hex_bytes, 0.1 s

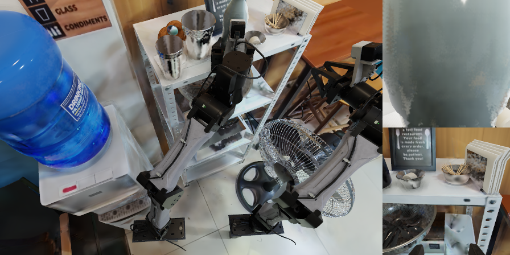R 336 425 418, -46 9 88, 89 1 46, 42. L 103 404 504, 11 -4 99, 99 -1 -11, 61. Camera 458, -2 87 50, 100 2 0

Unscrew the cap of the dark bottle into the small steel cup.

8048017FE8008008008A5800800800800800800C60
